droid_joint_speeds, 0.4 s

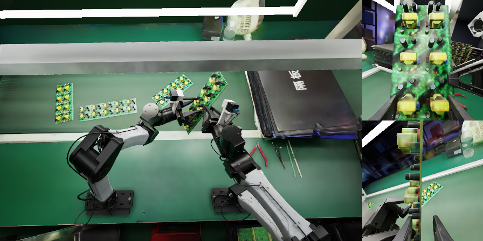R joints 27 48 28 9 11 30, 310 -152 241, 95 26 -20, 14 -88 -46, 29. L joints -36 111 51 66 37 -16, 342 -106 215, 28 -96 10, -95 -26 19, 66. Camera 0 -38 859, 40 -1 -92, -2 -100 0

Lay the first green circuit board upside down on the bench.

[0.00, 0.00, 0.00, 0.01, 0.00, 0.00, 0.72, 0.00, 0.00, 0.00, 0.00, 0.00, 0.00, 0.74]
